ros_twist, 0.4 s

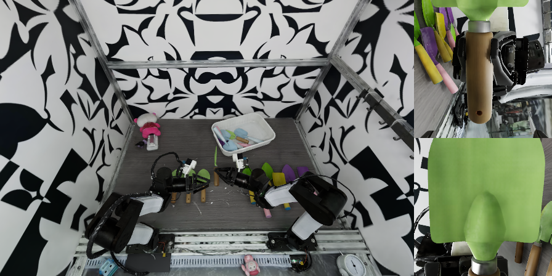R 260 14 169, 41 91 0, 22 -10 -97, 22. L 204 64 164, 7 -100 -5, -21 -7 97, 74. Camera -120 64 884, 63 -1 -78, -1 -100 0

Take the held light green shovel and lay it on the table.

right_twist: {linear: {x: 0.000, y: 0.000, z: 0.000}, angular: {x: -0.01, y: 0.00, z: 0.00}}
right_gripper: {position: 0.000}
left_twist: {linear: {x: 0.002, y: -0.051, z: -0.005}, angular: {x: 0.00, y: 0.01, z: -0.02}}
left_gripper: {position: 0.074}
